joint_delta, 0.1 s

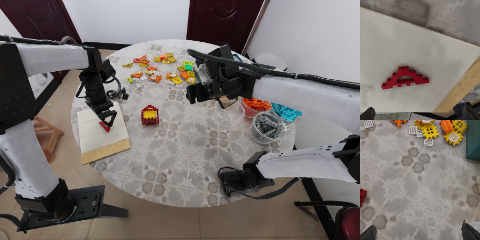R joints 29 72 53 -31 10 11, 315 -167 173, 64 16 -75, 26 -97 1, 91. L joints -17 115 87 -77 1 38, 302 220 71, -24 7 -97, -79 -59 16, 91. Camera -79 -1 563, 56 -15 -81, -15 -99 8

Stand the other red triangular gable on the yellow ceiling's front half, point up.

R500500500500500500501 L489524491517411443501
